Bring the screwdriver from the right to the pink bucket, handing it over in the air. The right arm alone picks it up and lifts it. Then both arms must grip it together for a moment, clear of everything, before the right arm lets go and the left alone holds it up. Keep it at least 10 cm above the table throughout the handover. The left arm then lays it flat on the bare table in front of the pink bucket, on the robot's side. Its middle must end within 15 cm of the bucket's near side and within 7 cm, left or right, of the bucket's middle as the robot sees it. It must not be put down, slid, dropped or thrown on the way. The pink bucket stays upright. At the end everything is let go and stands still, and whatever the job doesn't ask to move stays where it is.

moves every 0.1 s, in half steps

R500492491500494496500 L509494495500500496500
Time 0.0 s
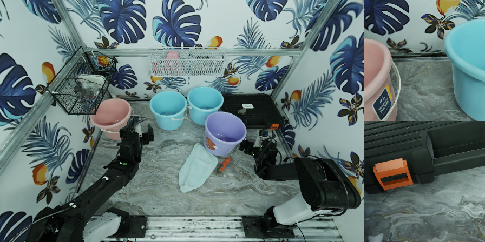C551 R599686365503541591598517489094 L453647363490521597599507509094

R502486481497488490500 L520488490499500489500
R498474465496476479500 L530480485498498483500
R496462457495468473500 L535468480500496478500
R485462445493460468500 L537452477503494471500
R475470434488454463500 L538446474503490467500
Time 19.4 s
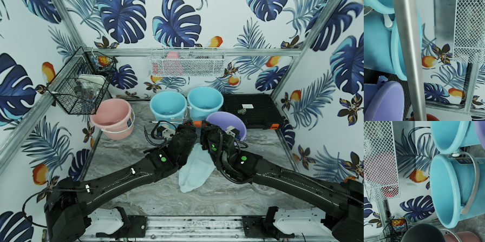C551 R528628351483522596501597477032 L512630351523525594504403524027

R497496499 L498496501
R497496499 L498496501
R497496499 L498496501
R499496498 L498496501
R499496498 L498496501
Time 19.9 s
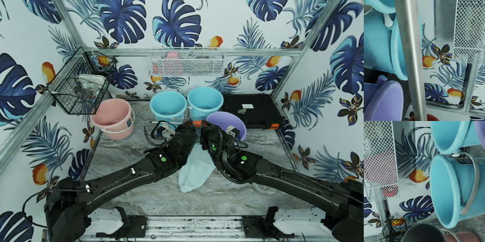C551 R528628351483523596502597477032 L513630351523525594503403525027

L498496501
R499496498500500504538 L498496501
R499496498500500504538 L498496501
R500500500501500502532
R503526501496502488500 L504496496504502507490
R501548502490502480500 L506498495504504507490
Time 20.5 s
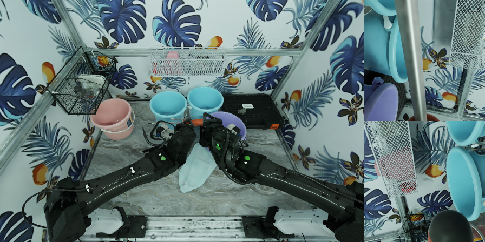C551 R527622350480516597491598482068 L511629352522524595498403525027

R502548504490502480500 L506500495503504510490
R504546503490502480500 L504500496502502508490
R510530479495500480526 L480504492496498504490
R519508454497500481526 L455508491488496499490
R528488445500500482514 L427514488482492496490
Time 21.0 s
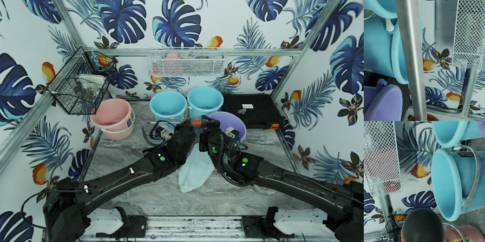C551 R526627347481522596501597477093 L509629352521526594500404526027

R540466446503500485500 L405516485478488491490
R545462457505502484500 L404526484474488493490
R545466466504502482500 L409546484470490495490
R544468471502500481500 L412562482467494497490
R544466476502500481500 L415566483465494498490
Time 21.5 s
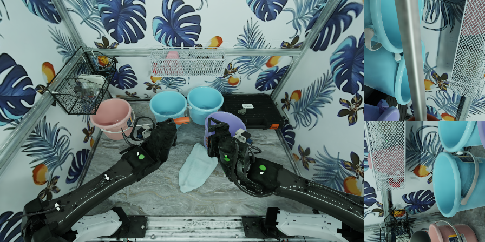C551 R533620339481522596509597480093 L491628352513534593491407535027

R543456478503500483500 L414564481466494495490
R545444482504500487500 L418562479465494493490
R544442485504498487500 L421564477467494492490
R540450491504498489500 L422568479464496491490
R535458494504498489500 L424572478464496491490
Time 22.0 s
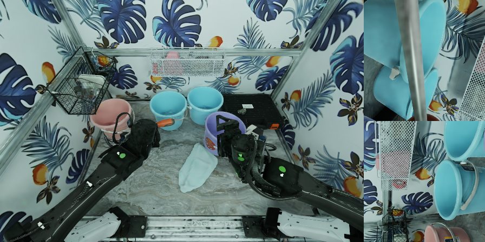C551 R539612336482522596517597482093 L473633351507546589484413546027

R529466496503498492500 L428572478466496490490
R519476497 L432574476465496489490
R514480497 L434574475465496489490
R510482497 L437572478467496488490
R508480498 L441576476465498489490
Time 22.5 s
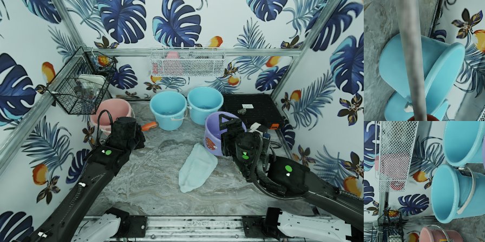C551 R541612336482523596522596481093 L456641351502559581474422557027

R508480498 L441580476464498487490
R508478498 L446580478464498487490
R508480498 L449590479462498488490
R504486498 L453598479461498486490
R500496500 L455596478461496486490
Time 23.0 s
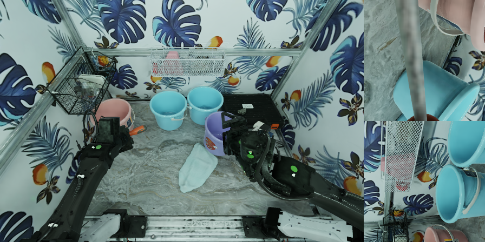C551 R542609336481521596520596483093 L442651351499570571465433566027

L457598477461494484490
L460598478460494482490
L461594477461494481490
L465594475461492480490
L468592476461490480490
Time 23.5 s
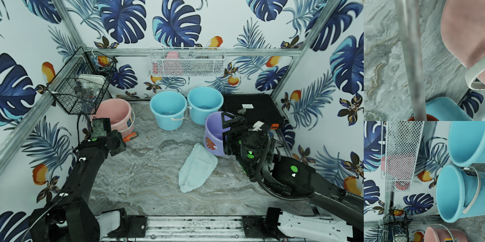C551 R542608336481521596520597483093 L430667351498583555455450574027

L476580479464490482490
L477580480463488481490
L477578480461484480490
L483564480466486481490
L487572475466486481490
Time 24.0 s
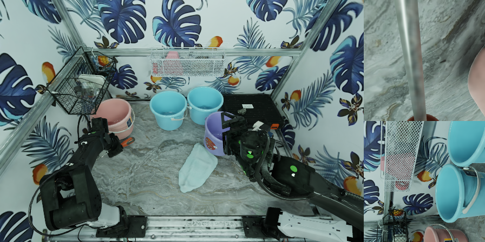C551 R542609336481521596520596483093 L423681351500592539446467578027

L489578470466484481490
L489582470473486482490
L492582471478490484490
L497566472487492488490
L503560471489496488490
